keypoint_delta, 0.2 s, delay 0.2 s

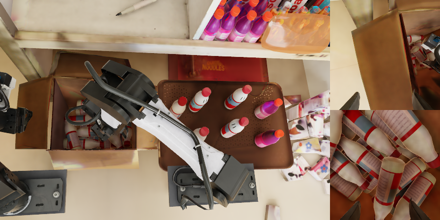R -46 1014 234, -15 98 17, 68 -2 73, 59. L -280 802 214, 23 87 44, 97 -17 -17, 62. Camera 1184, 16 95 29, 99 -16 0

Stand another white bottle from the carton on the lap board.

R506564499493497522507501493 L500500500505499499496501501
